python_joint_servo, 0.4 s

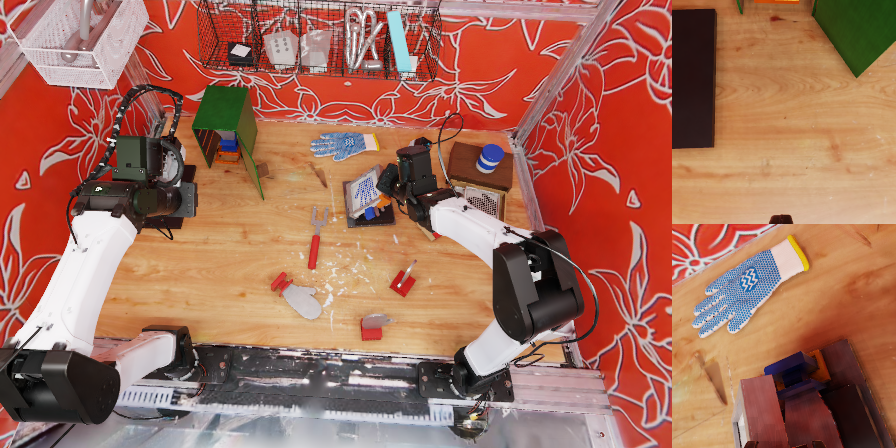R joints 23 97 61 -2 6 40, 442 -129 145, 76 23 -61, -11 -88 -47, 24. L joints 1 64 62 -52 1 0, 295 310 217, 58 1 -82, 2 -100 0, 0. Camera -118 -13 857, 50 1 -86, 6 -100 2
right.servo_j([0.403, 1.693, 1.064, -0.032, 0.098, 0.705])
right.gripper.move(0.024)
left.servo_j([0.022, 1.125, 1.087, -0.915, 0.013, 0.003])
left.gripper.move(0.000)

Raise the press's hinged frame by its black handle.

right.servo_j([0.622, 1.764, 1.274, -0.221, 0.456, 0.437])
right.gripper.move(0.018)
